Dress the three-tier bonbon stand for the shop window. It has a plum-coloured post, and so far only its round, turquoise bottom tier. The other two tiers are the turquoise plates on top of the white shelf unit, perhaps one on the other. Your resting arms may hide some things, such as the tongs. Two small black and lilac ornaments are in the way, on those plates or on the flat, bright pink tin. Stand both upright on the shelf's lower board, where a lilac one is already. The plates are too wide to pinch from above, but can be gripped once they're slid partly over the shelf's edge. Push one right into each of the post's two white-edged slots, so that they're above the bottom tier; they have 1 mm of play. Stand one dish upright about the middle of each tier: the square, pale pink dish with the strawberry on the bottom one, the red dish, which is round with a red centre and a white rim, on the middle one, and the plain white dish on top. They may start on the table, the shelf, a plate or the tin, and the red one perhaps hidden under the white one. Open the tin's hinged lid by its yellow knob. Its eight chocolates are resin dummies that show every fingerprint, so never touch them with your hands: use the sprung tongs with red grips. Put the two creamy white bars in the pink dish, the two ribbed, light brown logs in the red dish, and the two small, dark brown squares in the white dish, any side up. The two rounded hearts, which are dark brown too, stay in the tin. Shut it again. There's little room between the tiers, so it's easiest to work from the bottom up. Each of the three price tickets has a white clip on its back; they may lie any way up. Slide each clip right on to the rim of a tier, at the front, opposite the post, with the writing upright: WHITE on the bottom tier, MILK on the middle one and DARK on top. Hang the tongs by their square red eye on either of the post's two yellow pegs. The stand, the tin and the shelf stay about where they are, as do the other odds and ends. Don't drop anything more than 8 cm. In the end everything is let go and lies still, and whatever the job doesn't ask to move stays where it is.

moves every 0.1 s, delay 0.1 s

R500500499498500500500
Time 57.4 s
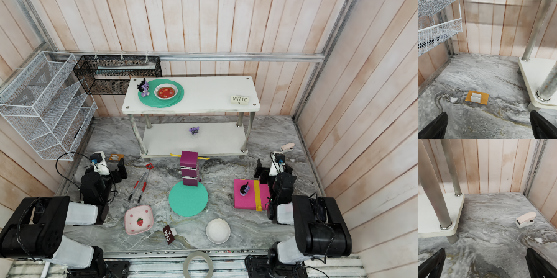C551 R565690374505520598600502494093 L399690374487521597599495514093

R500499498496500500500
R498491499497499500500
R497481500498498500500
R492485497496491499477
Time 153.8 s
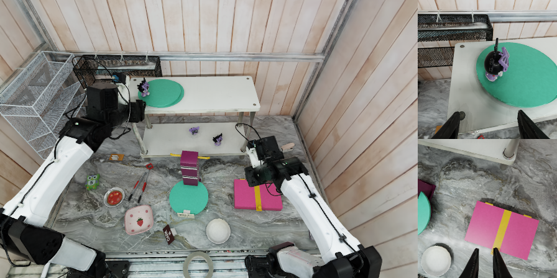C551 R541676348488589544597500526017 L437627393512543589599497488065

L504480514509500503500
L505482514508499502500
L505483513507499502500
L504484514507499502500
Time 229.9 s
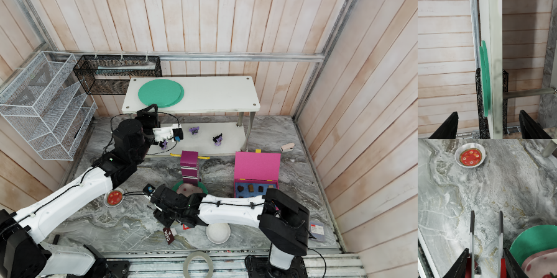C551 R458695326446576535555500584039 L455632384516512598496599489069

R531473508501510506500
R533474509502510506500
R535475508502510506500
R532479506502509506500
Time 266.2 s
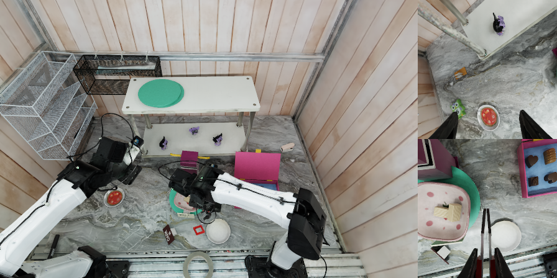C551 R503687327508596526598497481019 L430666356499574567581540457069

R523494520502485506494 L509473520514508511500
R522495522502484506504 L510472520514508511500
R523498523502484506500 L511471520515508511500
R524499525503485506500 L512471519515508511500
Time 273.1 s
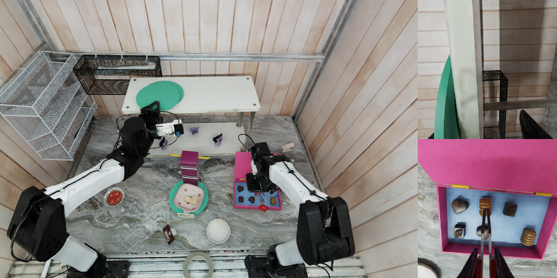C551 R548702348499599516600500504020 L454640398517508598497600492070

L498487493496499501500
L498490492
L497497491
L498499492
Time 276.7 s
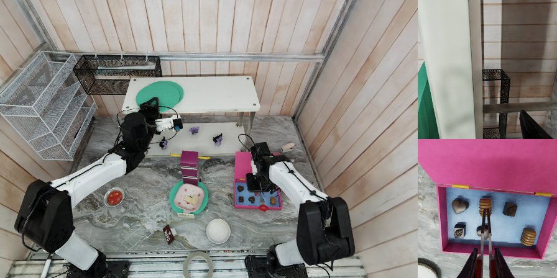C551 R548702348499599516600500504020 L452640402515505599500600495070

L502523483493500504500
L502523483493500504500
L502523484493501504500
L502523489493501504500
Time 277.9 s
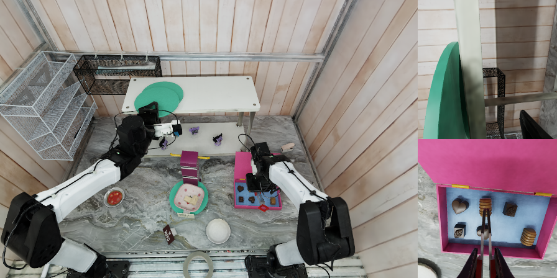C551 R548702348499599516600500504020 L453639395517511598497599489070

L512487486504520499500
L511491483504523499500
L509497481504524500500
L509499481504524500500
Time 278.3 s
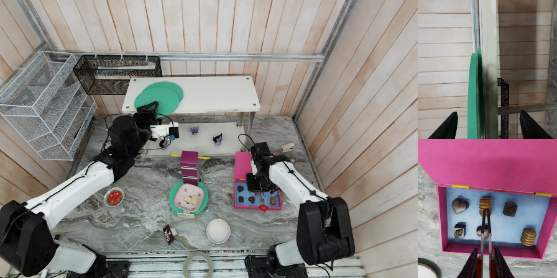C551 R548702348499599516600500504020 L455636390535508593498600492070

L508498481505523500500
L506497482506522500500
L503496483506520500500
L500498486505516501500
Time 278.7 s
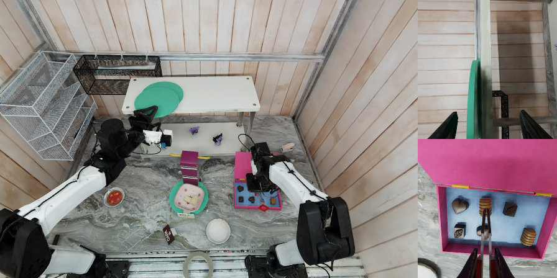C551 R548702348499599516600500504020 L455636386551506586499600494070

L499499488504513501500
L499496491503509501470
L499494494502507501470
L500488497502504501484
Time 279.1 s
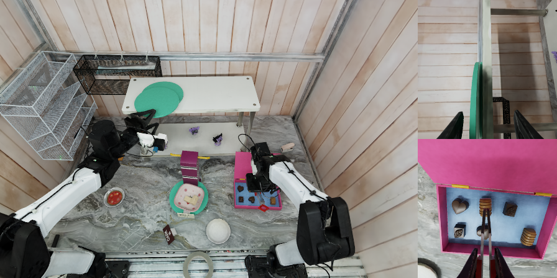C551 R548702348499599516600500504020 L454636384559504581500600496041

L499483498502503501500
L499484499
L499486499
L498492499
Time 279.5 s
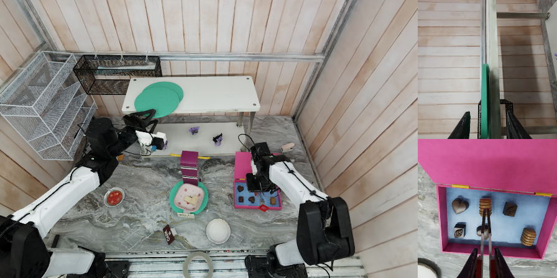C551 R548702348499599516600500504020 L455633383560502580500600497041

L498496500
L498496500
L498495500
L499495500
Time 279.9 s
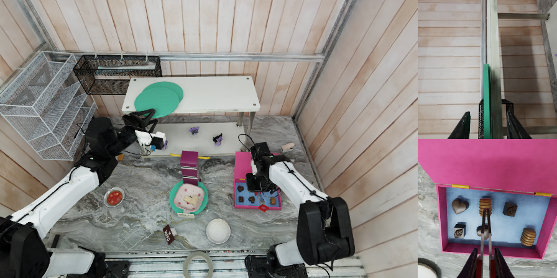C551 R548702348499599516600500504020 L454633383560503580500600496041

L500496500
hold
hold
hold
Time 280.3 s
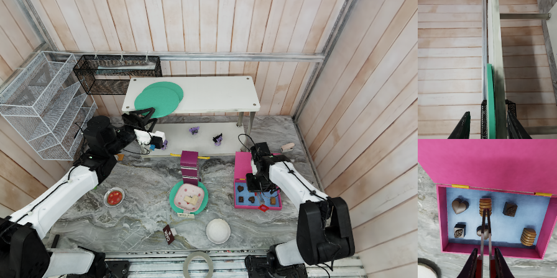C551 R548702348499599516600500504020 L454632383561503579499600497041

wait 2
L501500503
L502500506
L502500509501499500500
L503504511
L504509513
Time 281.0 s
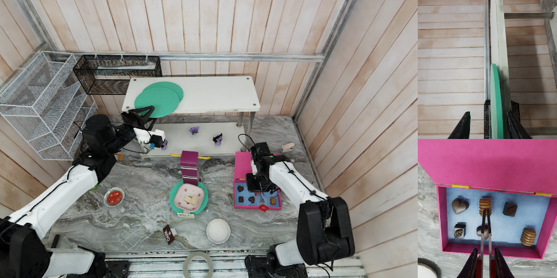C551 R548702348499599516600500504020 L454629384561501579499600499041

L504510514
L504508511
L503504508
L502503506
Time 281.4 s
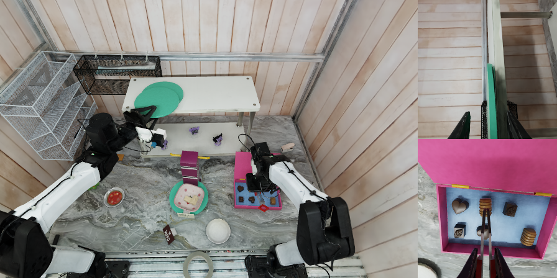C551 R548702348499599516600500504020 L455631386561503579498600497041

L502503506
L503503506500499500460
L502503506500499500460
L501504505500499500481
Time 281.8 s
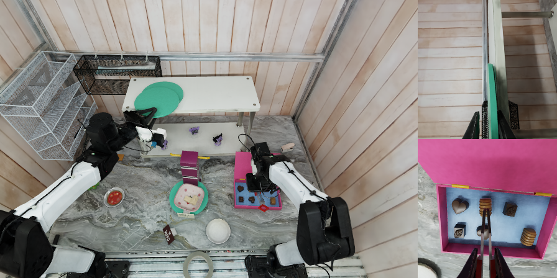C551 R548702348499599516600500504020 L455631387561503579498600498006

L500503504500499500495
L500502502499499500494
L499502502499499500494
L499502501
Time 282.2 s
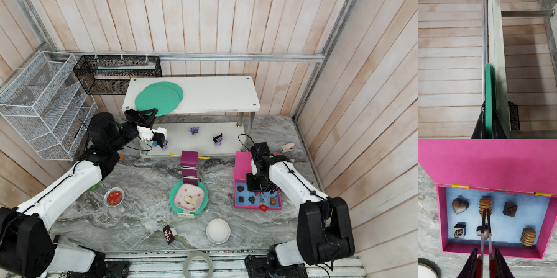C551 R548702348499599516600500504020 L455632387561502579499600499006

L499502501
L499502501
L500502501
hold
hold
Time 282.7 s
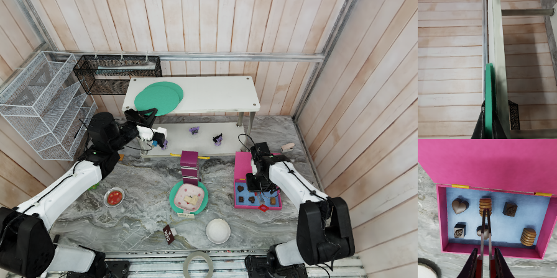C551 R548702348499599516600500504020 L455632388560502580498600498006

hold
L500502499
L500502499
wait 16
L500497499
L500492498498500500494
L499491487498499501494
L499491475
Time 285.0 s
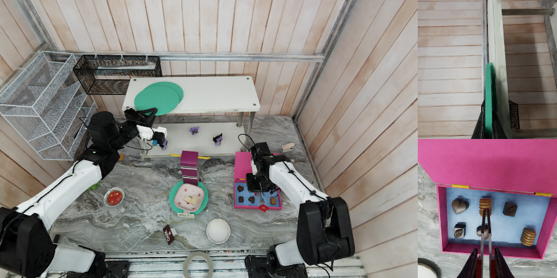C551 R548702348499599516600500504020 L455631387560504580498600497006

L498491465500497500494
L498491461502496500494
L497489464504491500494
L495486468506486501494
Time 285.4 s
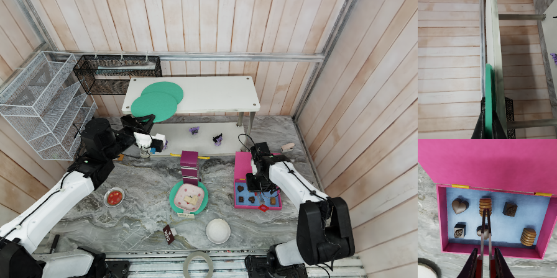C551 R548702348499599516600500504020 L455630375557507582497600494006

L495483467507483500494
L493480465509481500494
L491481476509484500494
L491481476510485499494
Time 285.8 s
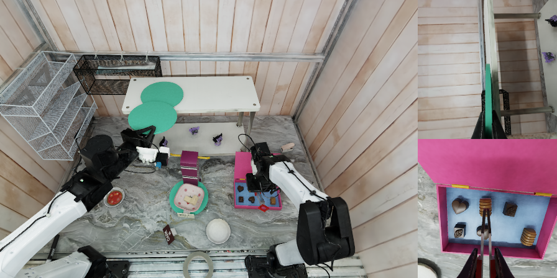C551 R548702348499599516600500504020 L458630362548508587495600494006

L495481473510486497494
L495482477510488497494
L498483472509489495494
L496485472509487494494
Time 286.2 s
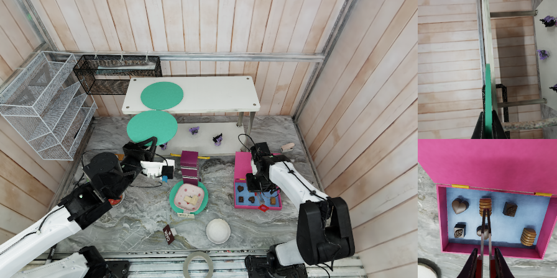C551 R548702348499599516600500504020 L459631354540507591493600495006

L497490467509486493494
L497491466509486491494
L492492469508482487494
L489493470508480484494
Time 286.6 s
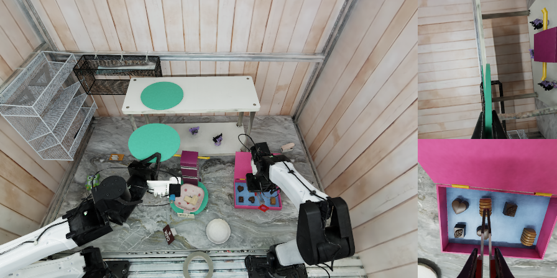C551 R548702348499599516600500504020 L464637340535507594490599497006

L490496471506480482494
L491500473505481481494
L492499479503484482494
L496504481502487483494
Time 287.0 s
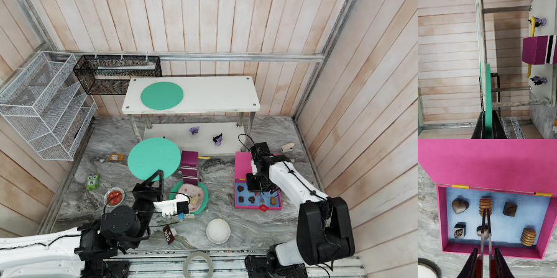C551 R548702348499599516600500504020 L466643330524501597496600500006

L500508481501490484494
L505515479500492485494
L504511484499494487494
L506512487499496487494
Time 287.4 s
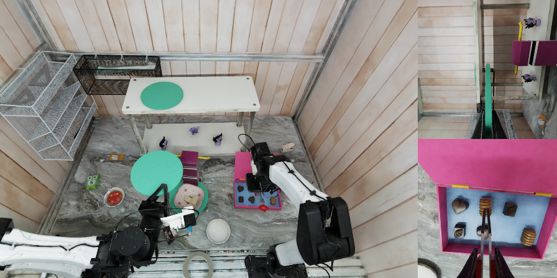C551 R548702348499599516600500504020 L469650323519500598499600500006

L509514488499497487494
L515523487499499489494
L518529489499500491494
L517528492499500489494
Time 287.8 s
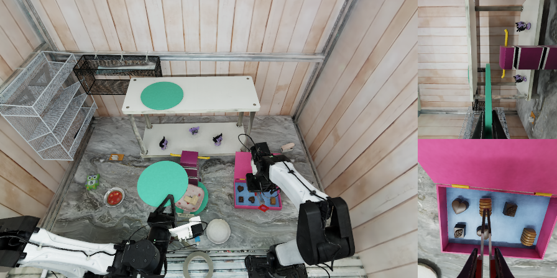C551 R548702348499599516600500504020 L474659319517500599499600500006

L515523495499500488494
L515525497499500489494
L515526499499500489494
L514525500499500490494
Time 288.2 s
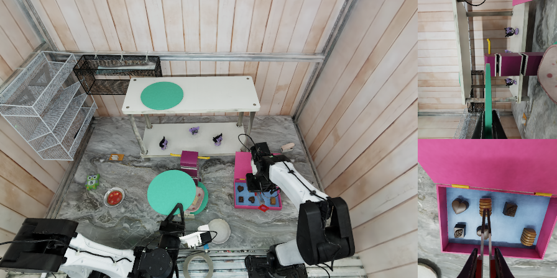C551 R548702348499599516600500504020 L479670318517500599499600500006

L514527503500499492494
L515526505500499493494
L514521505500499493494
L513515507500499493494
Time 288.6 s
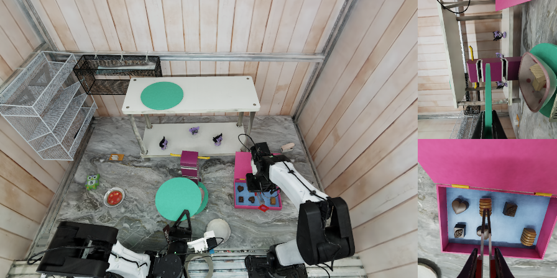C551 R548702348499599516600500504020 L483684318516501599493600500006

L512509508500499492494
L511509508500499493494
L510508507500500494494
L508506507500500494494
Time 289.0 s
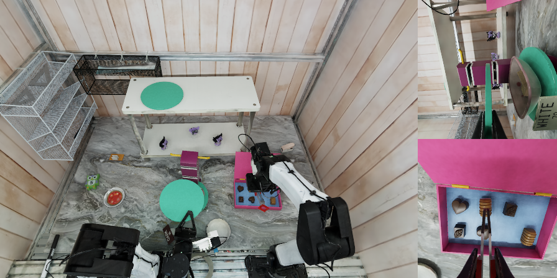C551 R548702348499599516600500504020 L485689320513501599493600500006

L508504507500500494494
L507503506500500494494
L507503506500501494494
L507503506501501494494
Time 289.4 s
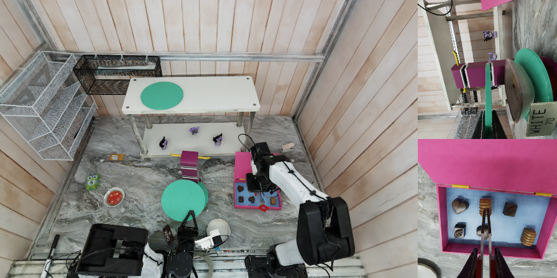C551 R548702348499599516600500504020 L486692321512501599491600500006

L507504506501501494494
L506501505501500494494
L505497503500501494494
L504494503500501494494
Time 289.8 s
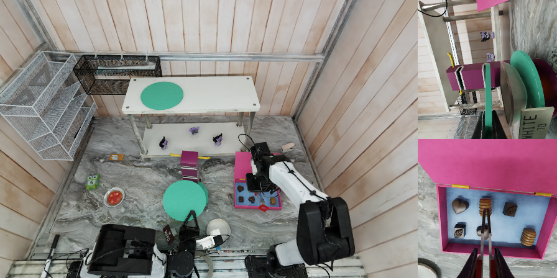C551 R548702348499599516600500504020 L487694322512501599491600500006

L504494502500501494494
L504494502500501494494
L504493502500501494494
L503494502500501494494
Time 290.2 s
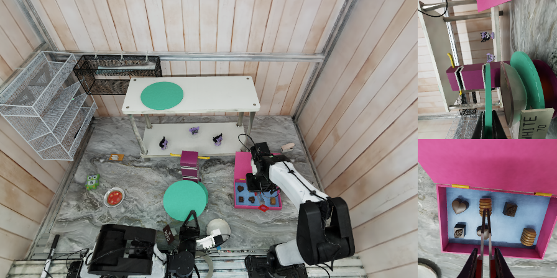C551 R548702348499599516600500504020 L487694322512501599492600500006

L502494501500501495494
L502495501500500496494
L501496500
L501497500
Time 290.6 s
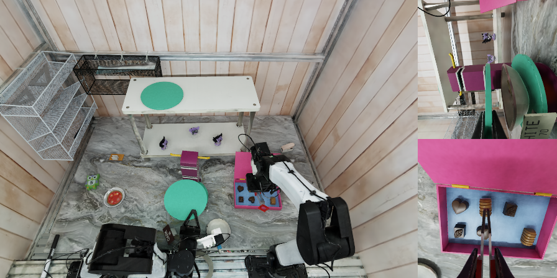C551 R548702348499599516600500504020 L488693323513501599495600500006

hold
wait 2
L500498501500500499494
L500498503
L500498504500500498494
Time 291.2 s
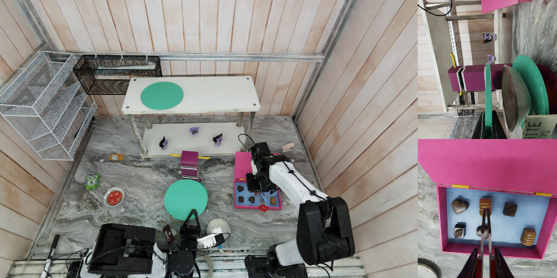C551 R548702348499599516600500504020 L488693323512501599496600500006

L500498505
L501498503
L501499502
L502499500
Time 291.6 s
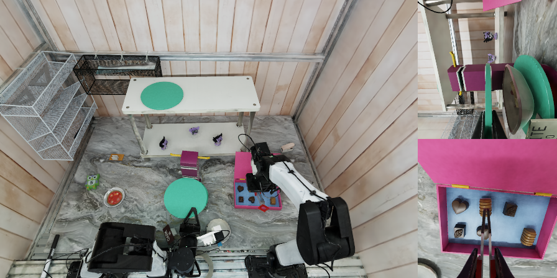C551 R548702348499599516600500504020 L488692324512500599498600500006

hold
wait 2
L502499501
L502499502500501500494
L502500504
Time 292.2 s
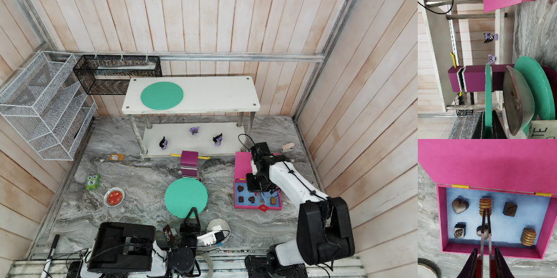C551 R548702348499599516600500504020 L488692324513500599498600500006

L501501505500502501494
L501501505
L501502504
L501502506
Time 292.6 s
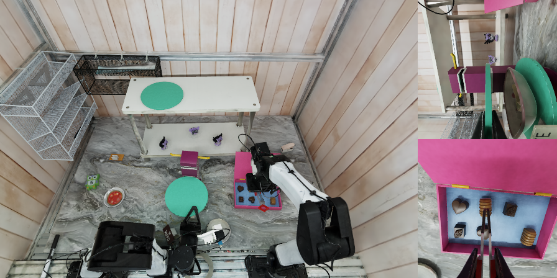C551 R548702348499599516600500504020 L488692325513500599499600500006

L502502507
L500500500500500500494
L500500500
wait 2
L499502499
L498504498
L498504498
L498503498
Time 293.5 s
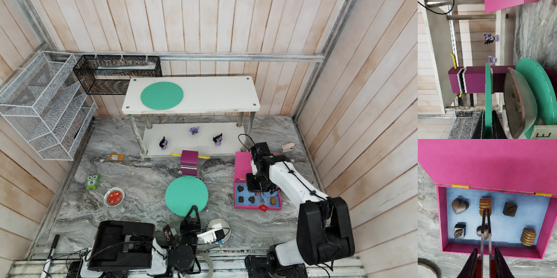C551 R548702348499599516600500504020 L488692326513500599500600500006

L498504499
L498504499
L498504499
L498504499
L498504499
L498504499
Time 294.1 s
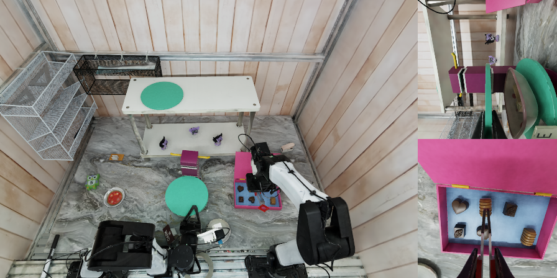C551 R548702348499599516600500504020 L488691326513500599500600500006

L498505500
L498505500
L498507499500498503494
L497510498500498504494
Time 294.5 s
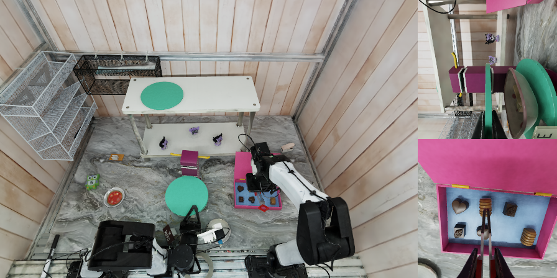C551 R548702348499599516600500504020 L488692326513500599501600500006

L497508498500498504494
L499504498500499503494
hold
hold
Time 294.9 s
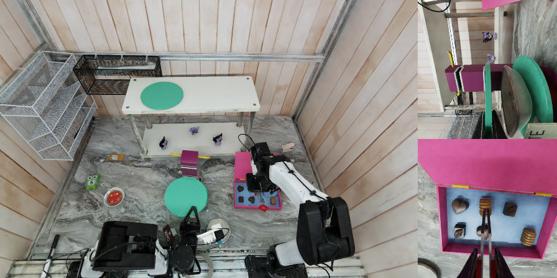C551 R548702348499599516600500504020 L488694326512500599499600500006

hold
hold
hold
hold
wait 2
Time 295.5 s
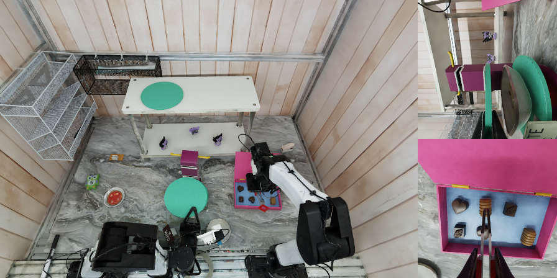C551 R548702348499599516600500504020 L488694325511500599498600500006

L500498500
L500496500500500499494
L500496500
L500496500
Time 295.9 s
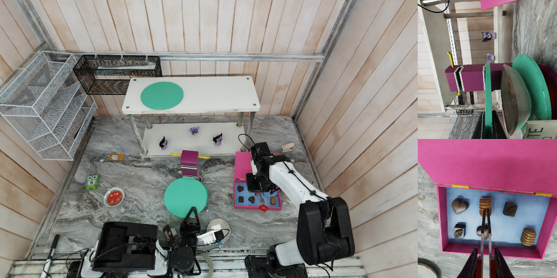C551 R548702348499599516600500504020 L488694325511501599497600500006

L500496500
L500496500
L500496500
L500496500
L500496500
L500496500
L500496500
L500496500
L500498500
hold
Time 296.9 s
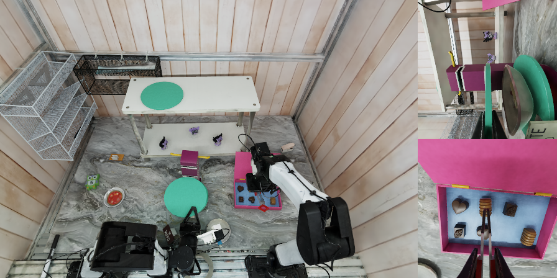C551 R548702348499599516600500504020 L488693325511500599498600500006

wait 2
L502500502
L503500504500502500494
L503500505
L503500506
L504500507
L504500508
